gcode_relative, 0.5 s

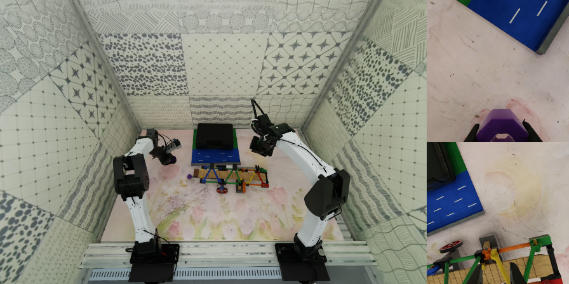R 404 -161 203, 36 4 -93, -34 -92 -18, 25. L 452 294 62, 21 -40 -89, -81 -58 7, 38. Camera -99 53 877, 64 0 -77, -1 -100 -1

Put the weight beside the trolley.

T2 G91 G1 X-62.3 Y-62.0 Z20.0 A-4.4 B-2.0 C-20.1 S0.0
